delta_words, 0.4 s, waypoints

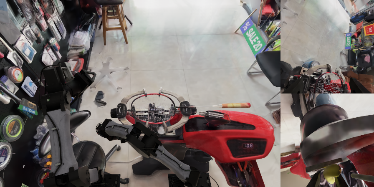R -64 991 370, 58 73 36, -23 -28 93, 24. L -239 581 463, 32 51 80, 68 -71 18, 69. Camera 1902, -2 83 55, 100 2 0

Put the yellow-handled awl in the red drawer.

R left 37 up 59 near 71 tipaway 7 ccw 13 tipright 1 close 24 L right 0 tipaway 0 open 1
